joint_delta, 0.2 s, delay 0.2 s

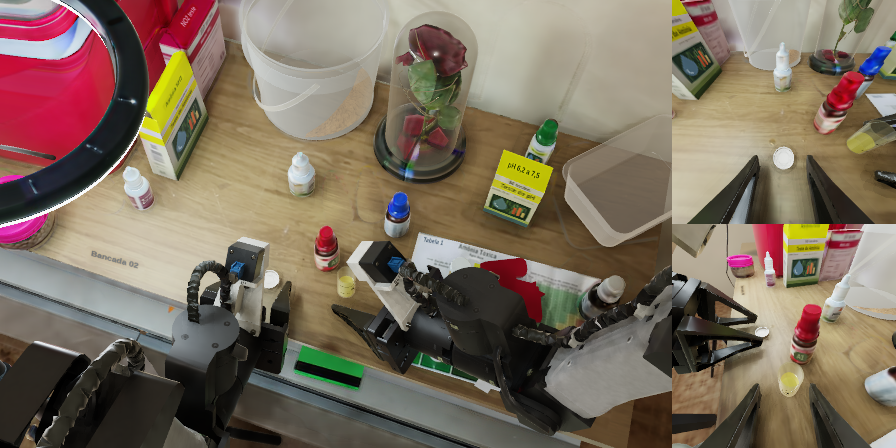R joints 46 120 42 54 0 0, 339 34 21, 64 65 -41, 71 -70 0, 50. L joints -26 113 24 63 0 0, 366 132 19, 81 -39 -43, -44 -90 0, 49. Camera 40 107 777, 45 -8 -89, -17 -99 0

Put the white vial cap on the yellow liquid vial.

R497511505506501501499 L496519500527495500499
